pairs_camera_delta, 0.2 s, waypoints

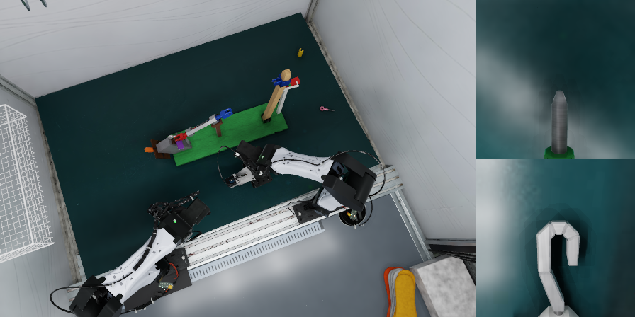R 52 68 1093, -18 32 93, -41 -88 23, 45. L -198 226 1023, -19 13 97, 50 -84 21, 14. Camera 1093, 0 -25 -97

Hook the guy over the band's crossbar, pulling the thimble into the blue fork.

R: position x=+0 y=+0 z=+0 rotation rx=+0.1 ry=+0.0 rz=+0.0 grip=-4 | L: position x=+0 y=+0 z=+0 grip=-14
